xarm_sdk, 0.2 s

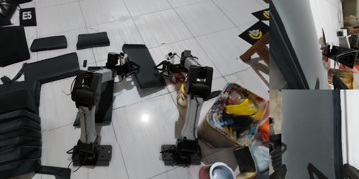R 494 -151 50, 21 87 -45, 14 -48 -86, 92. L 483 -1 80, 37 -81 -45, -9 -51 85, 60. Camera -121 9 876, 50 0 -87, -1 -100 0
right.set_servo_cartesian([493.6, -150.7, 50.0, -117.6, -13.1, -6.8])
right.set_gripper_position(829)
left.set_servo_cartesian([483.2, -1.4, 80.0, 117.7, -15.4, 16.5])
left.set_gripper_position(540)

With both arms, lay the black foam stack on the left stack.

right.set_servo_cartesian([493.5, -150.8, 49.9, -117.6, -13.1, -6.8])
right.set_gripper_position(830)
left.set_servo_cartesian([497.3, -4.6, 93.5, 115.5, -14.0, 26.4])
left.set_gripper_position(461)
